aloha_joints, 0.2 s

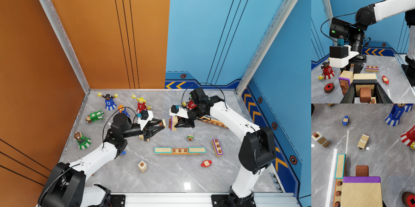R joints 22 105 90 -54 -39 -60, 339 -48 169, 1 69 -73, 100 -1 0, 31. L joints -24 75 37 37 54 1, 270 36 267, 21 -98 -1, -98 -21 -2, 31. Camera -122 63 883, 64 0 -77, 0 -100 0
[-0.417, 1.302, 0.650, 0.643, 0.943, 0.021, 0.33, 0.393, 1.830, 1.566, -0.941, -0.688, -1.041, 0.33]

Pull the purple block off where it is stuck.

[-0.417, 1.302, 0.650, 0.643, 0.943, 0.021, 0.00, 0.415, 1.953, 1.636, -0.809, -0.700, -0.989, 0.00]
